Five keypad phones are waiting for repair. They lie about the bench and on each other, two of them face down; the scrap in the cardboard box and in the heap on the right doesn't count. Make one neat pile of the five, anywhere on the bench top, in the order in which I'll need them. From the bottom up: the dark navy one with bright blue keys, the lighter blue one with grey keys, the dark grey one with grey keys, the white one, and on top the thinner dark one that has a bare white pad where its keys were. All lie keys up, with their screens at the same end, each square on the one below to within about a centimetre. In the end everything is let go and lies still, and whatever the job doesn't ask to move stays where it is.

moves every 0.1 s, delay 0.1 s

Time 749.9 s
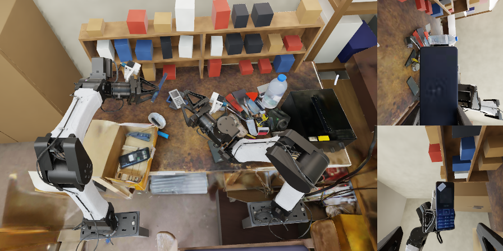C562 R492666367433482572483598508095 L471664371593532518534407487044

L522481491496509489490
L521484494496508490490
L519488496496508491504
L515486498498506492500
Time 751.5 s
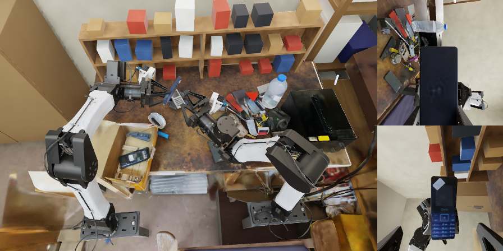C562 R492666367433482572483598508095 L481665369598520505520402493044

L501489497502502498490
L501489497502502498504
L501489497502502498500
L501489497502501498490
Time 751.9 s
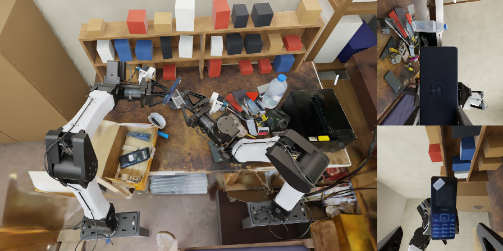C562 R492666367433482572483598508095 L481665369598520505520402494044

L501489498503501498490
L501489498503501498490
L501489497503502498504
L501489497502502498500
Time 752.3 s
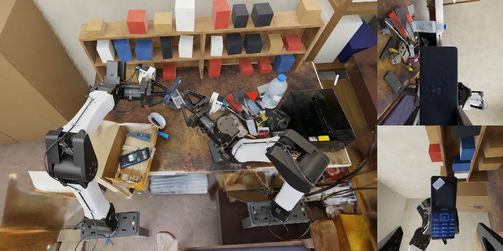C562 R492666367433482572483598508095 L481665369598520505520402493044

L501490497502502498490
R493501510499498501500 L501493498501501499490
R488502518498495502500 L500497499
R485503523498494502500 L500499500500500500504
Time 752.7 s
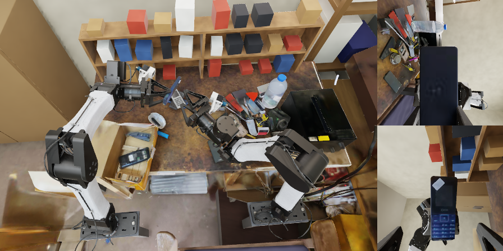C562 R491666368433482572483598509095 L481665369598520505520402493044

R490504516498494502500 L500499500
R491502511498495501500 L500498499501500500490
R490500508498496500500 L500497499
R489498509498497500500 L500497499
